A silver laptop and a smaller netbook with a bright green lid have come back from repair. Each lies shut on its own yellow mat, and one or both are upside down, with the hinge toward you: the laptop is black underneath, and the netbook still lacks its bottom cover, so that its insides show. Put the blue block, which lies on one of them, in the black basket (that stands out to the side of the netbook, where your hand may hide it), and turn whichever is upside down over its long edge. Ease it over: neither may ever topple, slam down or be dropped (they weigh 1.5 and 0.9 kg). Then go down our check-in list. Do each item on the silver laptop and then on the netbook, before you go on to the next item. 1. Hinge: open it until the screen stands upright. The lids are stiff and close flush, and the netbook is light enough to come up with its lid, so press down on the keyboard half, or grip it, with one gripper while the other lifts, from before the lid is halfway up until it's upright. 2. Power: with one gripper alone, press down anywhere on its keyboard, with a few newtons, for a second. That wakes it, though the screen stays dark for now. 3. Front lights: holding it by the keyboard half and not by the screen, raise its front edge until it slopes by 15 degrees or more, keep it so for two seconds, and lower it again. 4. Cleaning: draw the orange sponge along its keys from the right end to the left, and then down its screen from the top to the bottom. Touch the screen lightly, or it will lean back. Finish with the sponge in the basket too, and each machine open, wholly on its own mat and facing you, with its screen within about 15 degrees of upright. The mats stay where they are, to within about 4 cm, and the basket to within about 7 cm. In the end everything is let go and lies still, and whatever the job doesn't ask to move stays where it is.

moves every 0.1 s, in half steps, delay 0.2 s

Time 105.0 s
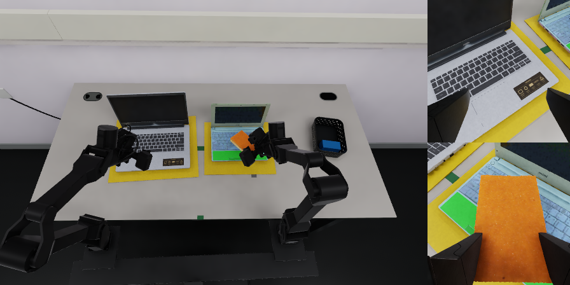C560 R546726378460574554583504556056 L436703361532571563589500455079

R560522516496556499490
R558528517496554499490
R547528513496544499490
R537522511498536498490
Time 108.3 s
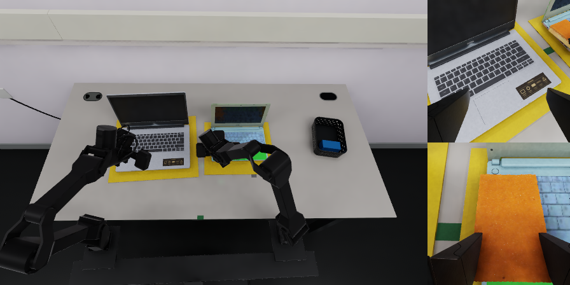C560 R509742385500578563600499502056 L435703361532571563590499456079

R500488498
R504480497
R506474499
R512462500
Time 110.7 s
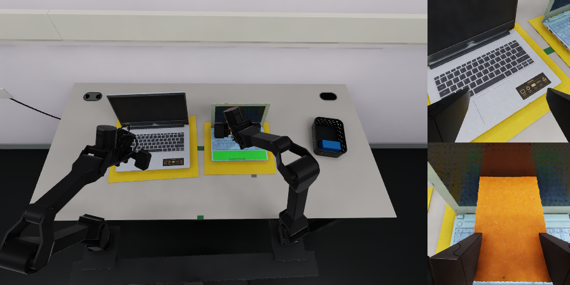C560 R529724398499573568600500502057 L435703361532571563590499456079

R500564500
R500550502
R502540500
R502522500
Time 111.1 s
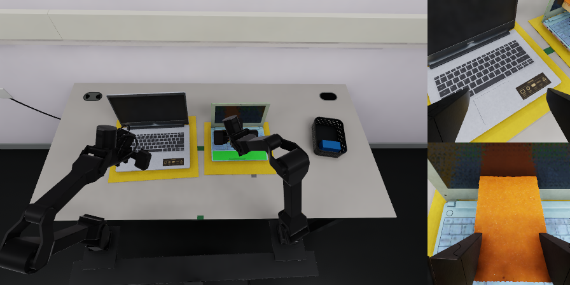C560 R529736397499573568600499502057 L435703361532571563590499456079

R502512500
R502502477
R499494455
R519484451
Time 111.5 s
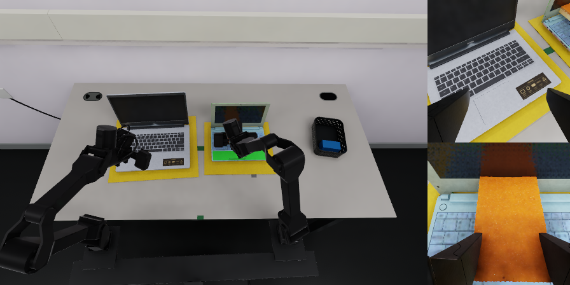C560 R529739396499573568600499502057 L435703361532571563590499456079

R540474457498502500490
R580462474494504499490
R604452487492504500490
R622452496492506500490
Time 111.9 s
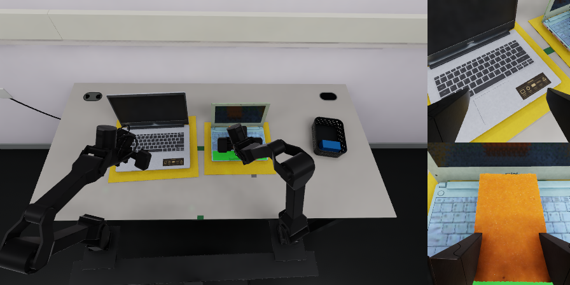C560 R537733388500574567600500500057 L435703361532571563590499456079

R624458499492506500490
R628468507491506498490
R631476512491506498490
R630484519492506500490
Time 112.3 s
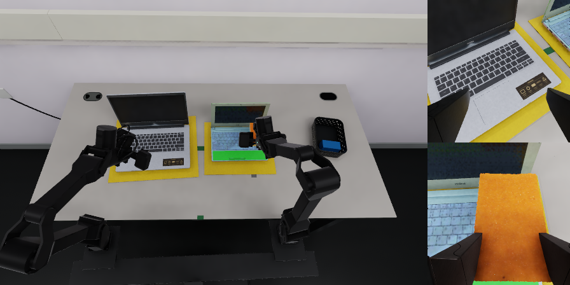C560 R562725388503579562600500495057 L435703361532571563590499456079

R633490520492506500490
R631492523492504500490
R631492523491506498490
R622492520492506500490
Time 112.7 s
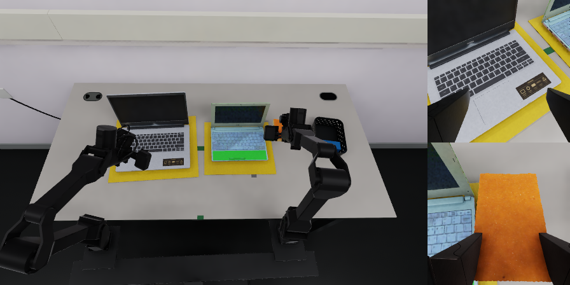C560 R588723393505582557600500490057 L435703361532571563590499456079

R612492520492506500490
R589496515494504499490
R568496513496502499490
R542498508
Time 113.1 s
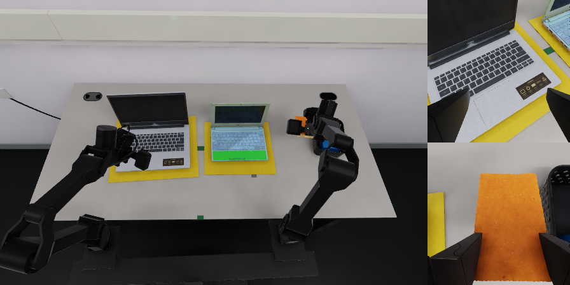C560 R610721397508585552599499486057 L435703361532571563590499456079

R527498505
R511500502
hold
hold
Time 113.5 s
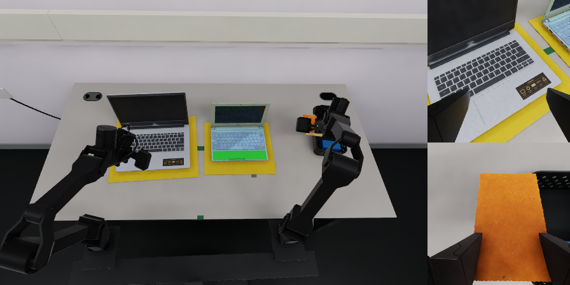C560 R616721398508585552599500486057 L435703361532571563590499456079

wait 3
R521500502
R544500503
R581500508504502499490
R604502512
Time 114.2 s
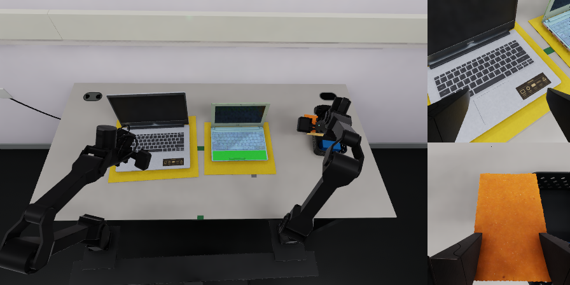C560 R620721399507585552599500486057 L435703361532571563590499456079

R604512512504500499490
R592522510504500499490
R553550508
R521568504
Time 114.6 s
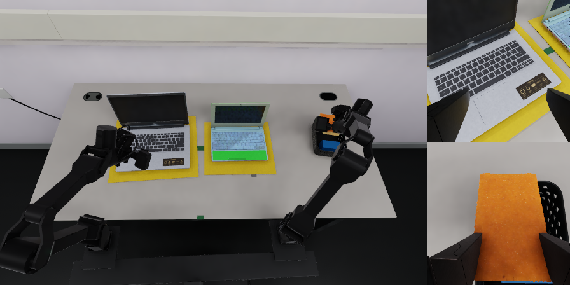C560 R639724401507584554599501486057 L435703361532571563590499456079

R501572504
R502564502
R502544502
R500532500
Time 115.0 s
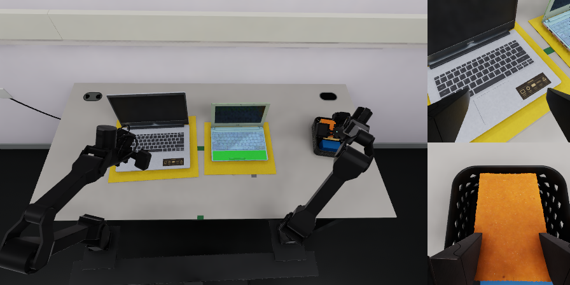C560 R642737401507584554599501486057 L435703361532571563590499456079

R500516500500500500521
R502506500500500500521
R502500500502500500516
hold
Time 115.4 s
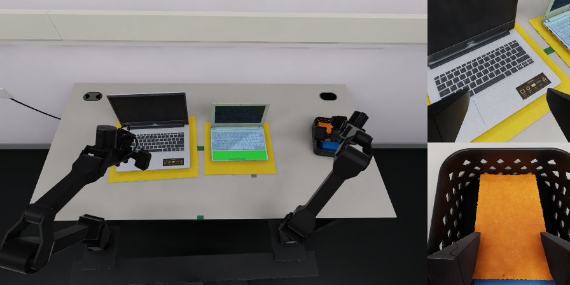C560 R642741401507584554599501486074 L435703361532571563590499456079

hold
hold
hold
hold
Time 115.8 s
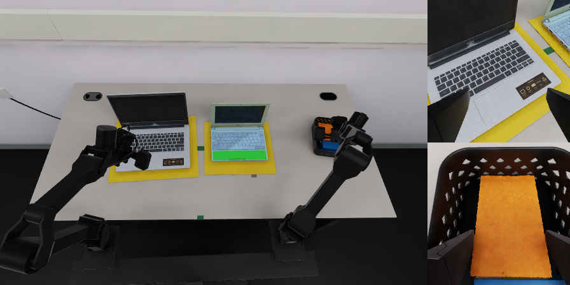C560 R642741401507583555599501486076 L435703361532571563590499456079

hold
R500476498
R499450496
R497422495
R496408493
R483410469
R473420446
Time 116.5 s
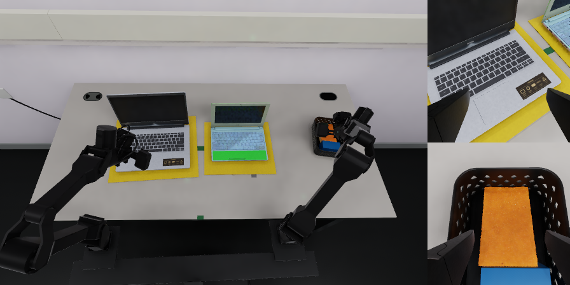C560 R641728401507583555599501486076 L435703361532571563590499456079

R469442439
R472454444
R482472463
R487484478
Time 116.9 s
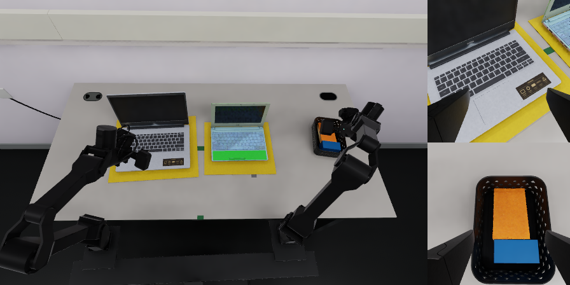C560 R636714390508583555599501485076 L435703361532571563590499456079

R494494489
R499498496
hold
hold
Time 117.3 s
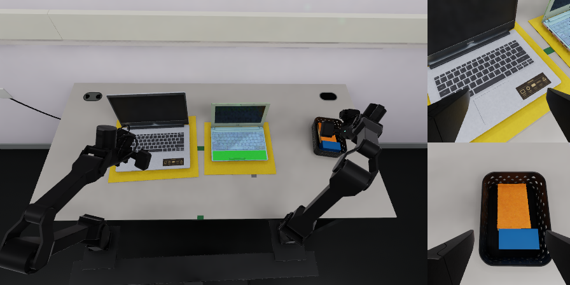C560 R635712388508583555599501485076 L435703361532571563590499456079

hold
hold
hold
hold
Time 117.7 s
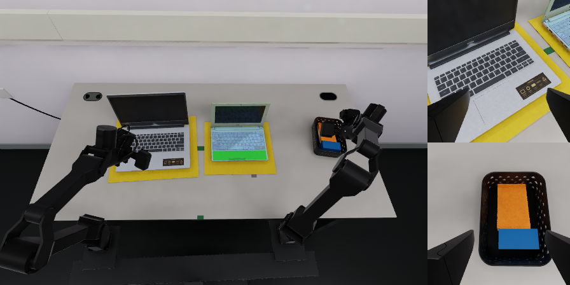C560 R635712388508583555599501485076 L435703361532571563590499456079

hold
hold
hold
hold
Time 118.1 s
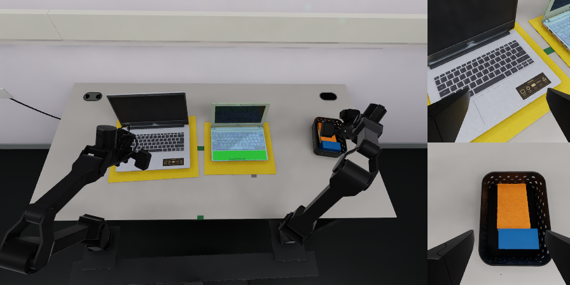C560 R635712388508583555599501485076 L435703361532571563590499456079

hold
hold
hold
hold
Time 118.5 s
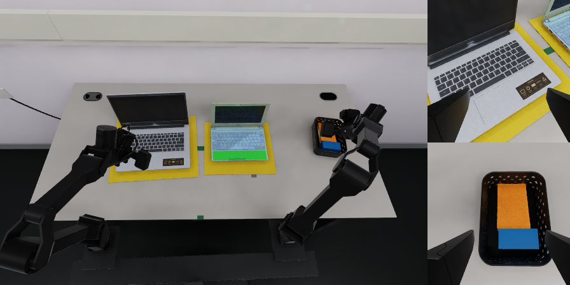C560 R635712388508583555599501485076 L435703361532571563590499456079

done
